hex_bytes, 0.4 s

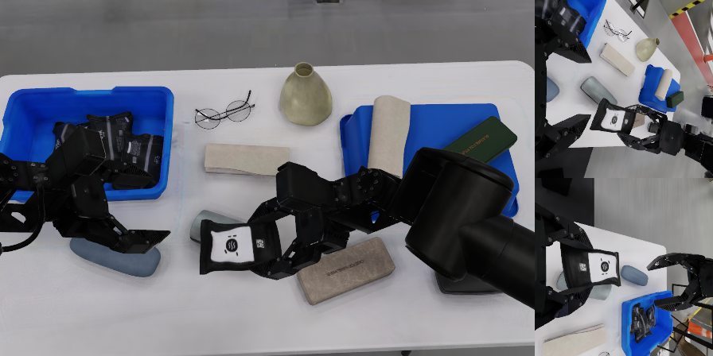R -20 722 252, -71 71 -3, -4 0 100, 68. L -162 685 300, 66 71 24, 36 -2 -93, 93. Camera 852, 0 89 46, 100 0 0

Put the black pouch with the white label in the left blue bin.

80080080080080080067692D9D386667080F98E187
